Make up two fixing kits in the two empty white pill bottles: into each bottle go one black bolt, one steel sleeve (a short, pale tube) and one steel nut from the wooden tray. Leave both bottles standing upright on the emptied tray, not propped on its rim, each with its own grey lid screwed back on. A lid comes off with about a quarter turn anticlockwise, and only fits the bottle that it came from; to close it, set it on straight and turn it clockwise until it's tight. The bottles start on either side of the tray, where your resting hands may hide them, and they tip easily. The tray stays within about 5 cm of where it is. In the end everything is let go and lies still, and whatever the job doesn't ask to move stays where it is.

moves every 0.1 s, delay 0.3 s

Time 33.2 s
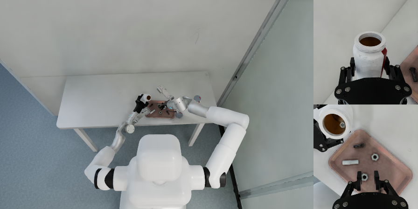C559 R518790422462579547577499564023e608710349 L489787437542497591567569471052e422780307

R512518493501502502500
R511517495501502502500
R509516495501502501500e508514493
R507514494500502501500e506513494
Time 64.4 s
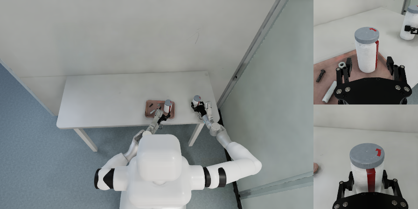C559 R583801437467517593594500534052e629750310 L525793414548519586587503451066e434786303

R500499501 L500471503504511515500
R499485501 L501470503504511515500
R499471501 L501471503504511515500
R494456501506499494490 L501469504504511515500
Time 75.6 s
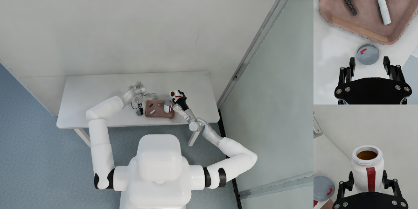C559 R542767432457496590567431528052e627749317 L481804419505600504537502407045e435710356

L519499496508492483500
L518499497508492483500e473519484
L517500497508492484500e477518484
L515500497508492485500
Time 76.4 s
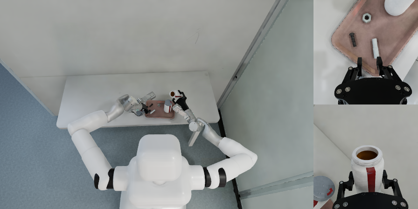C559 R542767432457496590567431528052e627749317 L496801420544582536560503420028e410725345

L506507498502498496500
L505506498501498496500
L505506499501498497500
L505505499502498497500
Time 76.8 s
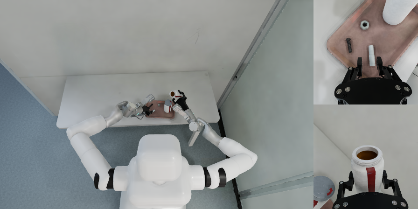C559 R542767432457496590567431528052e627749317 L499804419550575543564501423028e408731342

L505505498501499497500
L503503498
hold
hold
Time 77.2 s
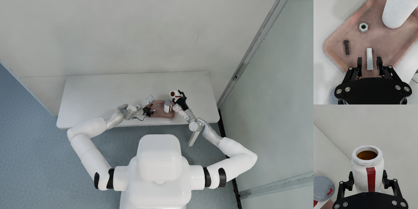C559 R542767432457496590567431528052e627749317 L501807419552572546566500425028e407733341

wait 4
L500505501
L500509502500499500500
L500512501
L501513500500499500500
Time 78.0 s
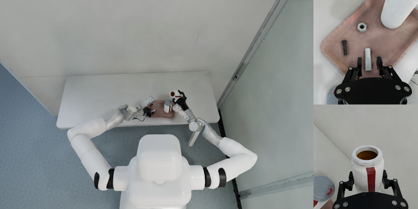C559 R542767432457496590567431528052e627749317 L501807419553571546566499425028e407734341

L500509500
L500504499
L500501500500500501472
L500502499500500501472
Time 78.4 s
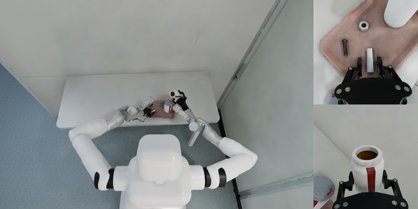C559 R542767432457496590567431528052e627749317 L502811420553571547567499426028e408736341

L500502499500500500485
L500502499500500500489
L500502499500500500489
L499502499500500500489
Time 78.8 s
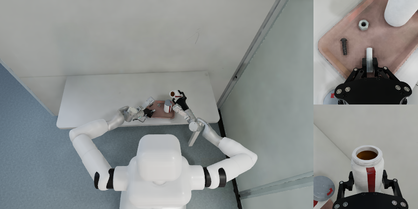C559 R542767432457496590567431528052e627749317 L502811420552571547568499426011e409736341

L499488499
L499475499
L499456500498501503490
L497446499496501506490
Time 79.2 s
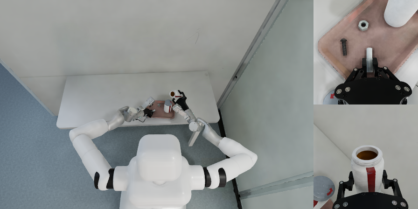C559 R542767432457496590567431528052e627749317 L502811420552571547568499426011e409736341

L497440501496501507490
L497440500496502507490e504475507
L499441499495502507490e507473508
L500441499495502506490
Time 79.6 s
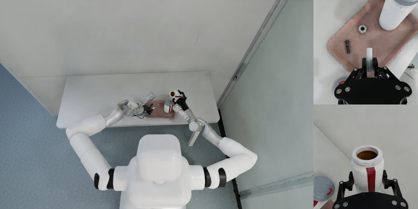C559 R542767432457496590567431528052e627749317 L500796418548577542567499426011e407728342

L503441501495502508490
L508442500494501509490
L524448501497501506490e534443511
L533456503500501504490e537446507
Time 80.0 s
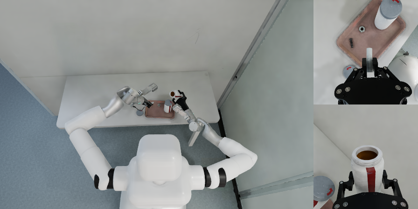C559 R542767432457496590567431528052e627749317 L498774416540586532565499424011e411716345

L535473503
L534484504
L534492501
L535494503e535479502
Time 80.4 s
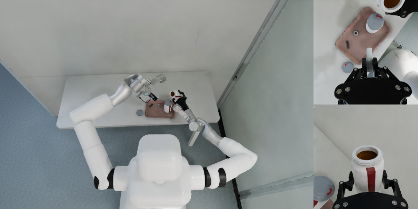C559 R542767432457496590567431528052e627749317 L509755416534590527564498424011e424698350

L533497505e535478500
L519498505
L514503507
L512506510
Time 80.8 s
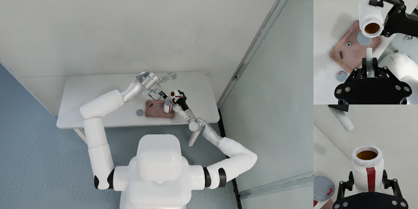C559 R542767432457496590567431528052e627749317 L525752417534590527564499423011e438691352

L511509509e520493499
L506506505e515488496
L502502506
L504502506
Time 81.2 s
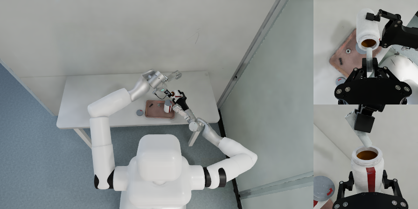C559 R542767432457496590567431528052e627749317 L530753420534590527564499423011e445690353

L505504505
L504505505e511496498
L504505505e512494498
L503503506
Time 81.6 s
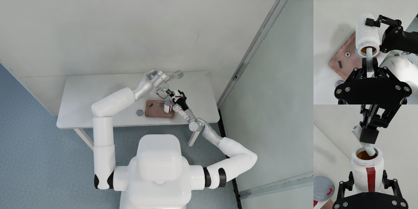C559 R542767432457496590567431528052e627749317 L532754422534590528564499423011e450688352

L503502504
L502502502
L500502501
hold
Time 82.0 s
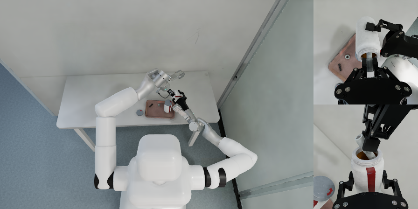C559 R542767432457496590567431528052e627749317 L534756423534590527564499423011e454687352

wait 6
L500500500500500500514
L500500500500500500514
L500500500500500500511
hold
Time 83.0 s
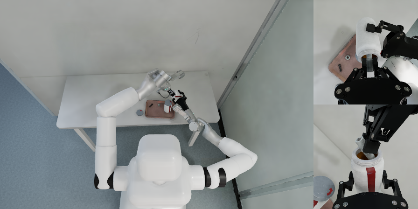C559 R542767432457496590567431528052e627749317 L534756424533590528564500423012e454687352

L488494496501500499500
L476488492e474481490
L469496499502498498500e469486490
L468509507504497497500
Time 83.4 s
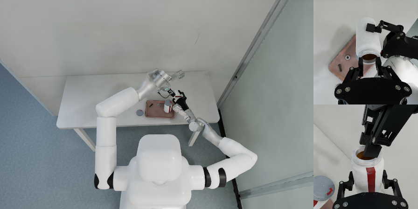C559 R542767432457496590567431528052e627749317 L534756423534590528564500423024e453687352

L466518507503497496500
L476513504501498498500
L477514504501498498500
L475516507503498497500
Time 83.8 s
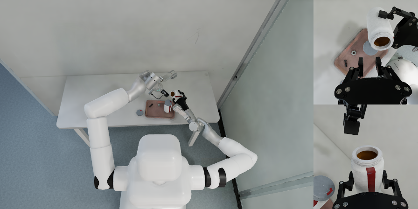C559 R542767432457496590567431528052e627749317 L523756424537587532566500425024e442684350

L467521508503497497500
L478514504501498498500
L481518504501498497500
L480523506503498496500
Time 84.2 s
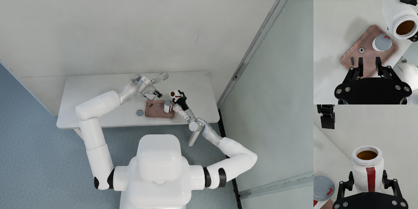C559 R542767432457496590567431528052e627749317 L511763428539584538568501427024e431687348

L474530506503497496500
L483520503502498498500
L488523502501498498500
L491529504502498497500
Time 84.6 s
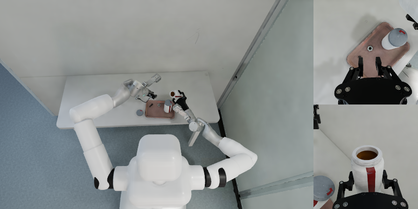C559 R542767432457496590567431528052e627749317 L504770430542581542570501429024e425691348

L487539503501498497500
L492527500e492520502
L497527500501498499500e495521503
L502529503503497497500
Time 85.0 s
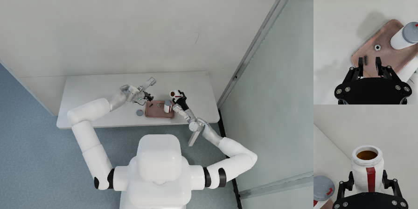C559 R542767432457496590567431528052e627749317 L499780433544577546572500430024e420697348

L502535500501498497500
L501527499
L500522500501499499500
L501518501
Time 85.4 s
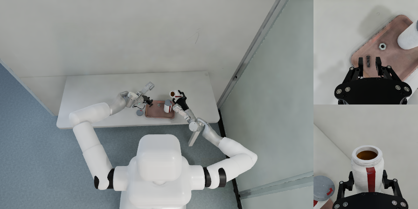C559 R542767432457496590567431528052e627749317 L498792434545574549574500432024e419706349

L500519500501499499500
L501514501e500513501
L500512499
L501508500
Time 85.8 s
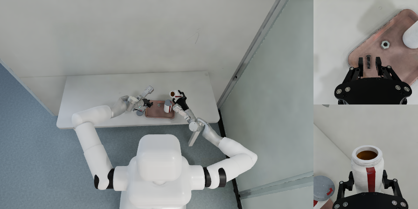C559 R542767432457496590567431528052e627749317 L499800434546572551574500433024e420711351

L501507502501499499500
L501506501
L501507500
L501506501
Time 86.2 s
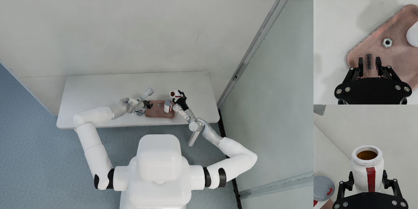C559 R542767432457496590567431528052e627749317 L499805434546572552575500434024e420715351

L501504500
L500501500
hold
hold
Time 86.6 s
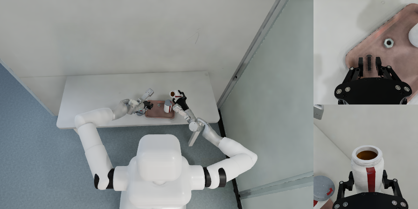C559 R542767432457496590567431528052e627749317 L499807434546571552575500434024e421717351

L500504500
L499509500
L499512499500501499500
L499513499
L499508499
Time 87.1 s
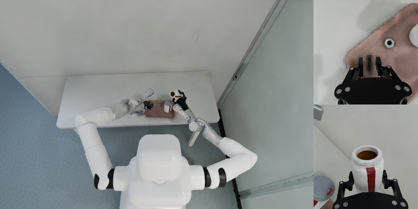C559 R542767432457496590567431528052e627749317 L499808435546571553575500434024e421717352

L500503499
L501500500500500500476
L501500500500500500476
L500501500500500500487
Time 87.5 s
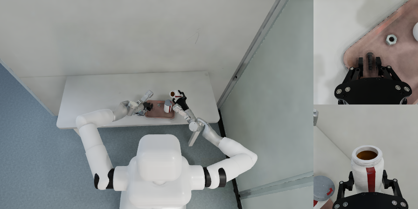C559 R542767432457496590567431528052e627749317 L499812434547571552575499433024e421719352

L500501500500500500493
L500501500500500500493
L500501500500500500493
L500487499
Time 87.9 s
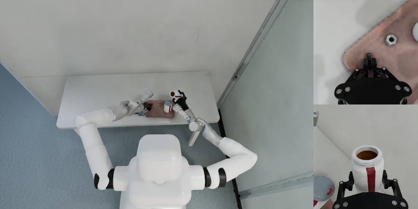C559 R542767432457496590567431528052e627749317 L499812435547571552574499433007e421719352

L500473499
L499455500498502502493
L498445500496503505493
L498439501496504505493e494470493
L498439500496504505493e496473493
L497440500495504505493
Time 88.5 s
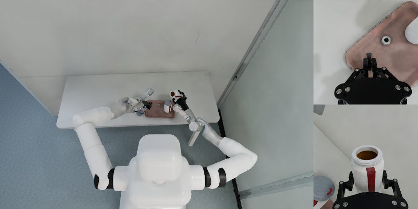C559 R542767432457496590567431528052e627749317 L498802433546575548573499432007e419713351

L498439500495504506493
L504440499496504507493
L510441495495505507493
L524449491496504504493
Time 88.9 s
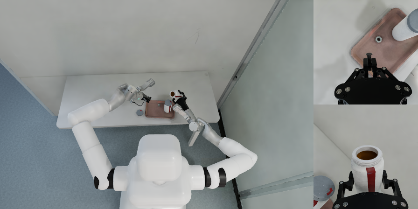C559 R542767432457496590567431528052e627749317 L496780431541583538569499427007e420700348

L534456489499502502493
L539474486
L537484488
L534491487
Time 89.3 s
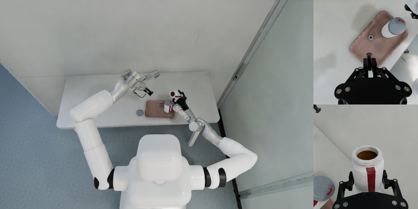C559 R542767432457496590567431528053e627749317 L502760428536588529565499424007e428689348

L535492487
L535493487e524485498
L531494488e524485497
L515495495
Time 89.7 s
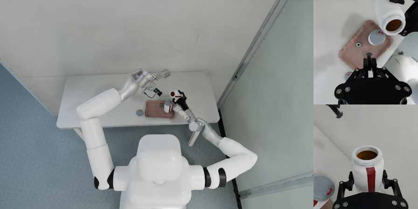C559 R542767432457496590567431528053e627749317 L516754423536589529565499424007e436685349

L512500502
L514503506
L516505504
L510503501
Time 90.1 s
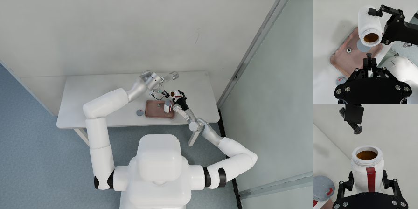C559 R542767432457496590567431528053e627749317 L526752419536589529564499423007e443682349

L507503502
L507503504
L507504504e510500500
L505503503e510499500
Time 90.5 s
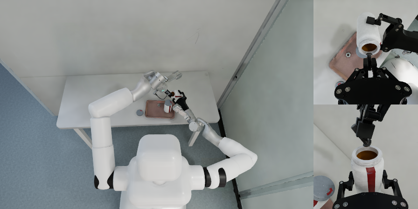C559 R542767432457496590567431528053e627749317 L531754421536588530564499423007e448683350

L504502504
L505501505
L505503504
L503502502
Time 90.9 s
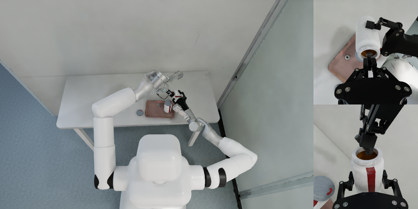C559 R542767432457496590567431528053e627749317 L533755423536589529564499423007e451684351

hold
hold
hold
L499500499500500500514
